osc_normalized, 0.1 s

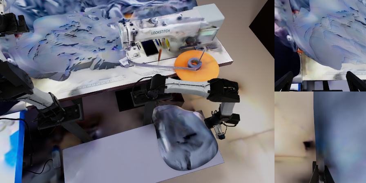R -175 -617 19, 0 1 -100, -6 100 1, 9. L 277 286 643, 49 -1 -87, -1 -100 0, 95. Camera -378 -63 1145, 45 -12 -88, -25 -97 0

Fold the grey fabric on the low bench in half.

[0.001, -0.001, 0.136, -0.004, 0.000, 0.003, 1.00, 0.000, 0.000, 0.000, 0.000, 0.000, 0.000, -1.00]
